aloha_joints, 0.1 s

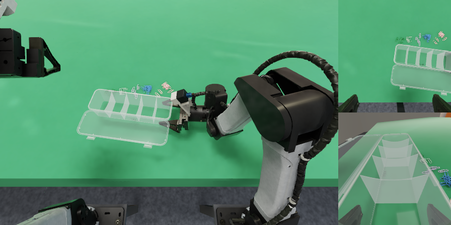R joints 15 126 40 61 -66 -19, 326 22 45, 10 98 -17, 99 -11 -7, 81. L joints 13 78 99 -83 7 10, 282 274 322, 49 -1 -87, 1 -100 2, 93. Camera 54 7 568, 46 -1 -89, 0 -100 1
[0.219, 1.357, 1.728, -1.447, 0.117, 0.182, 1.00, 0.270, 2.204, 0.706, 1.060, -1.159, -0.338, 0.87]

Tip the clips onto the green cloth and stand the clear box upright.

[0.219, 1.357, 1.728, -1.447, 0.117, 0.182, 1.00, 0.280, 2.274, 0.710, 1.141, -1.152, -0.367, 0.76]
